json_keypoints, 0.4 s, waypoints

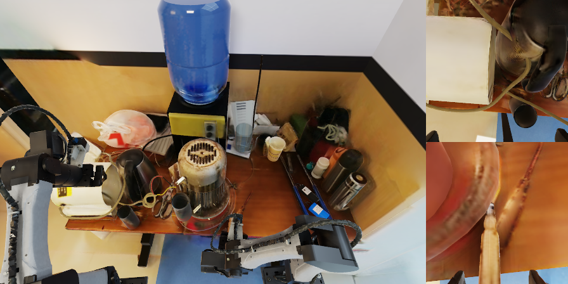R 154 -114 53, 76 -11 -64, -20 -98 -8, 51. L 275 351 301, 48 0 -88, -2 -100 -2, 93. Camera -124 -32 879, 67 -3 -74, -7 -100 -1
{"right": {"points": [63.2, -101.4, 130.0, 161.5, -79.4, 55.6, 147.0, -149.1, 50.1]}, "left": {"points": [217.1, 350.8, 405.7, 273.8, 294.7, 299.6, 276.4, 407.9, 301.6]}}

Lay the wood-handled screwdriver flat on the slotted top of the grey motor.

{"right": {"points": [76.7, -96.6, 89.5, 177.7, -73.6, 19.2, 163.8, -143.3, 12.8]}, "left": {"points": [217.0, 350.8, 405.8, 273.7, 294.7, 299.7, 276.3, 407.8, 301.7]}}
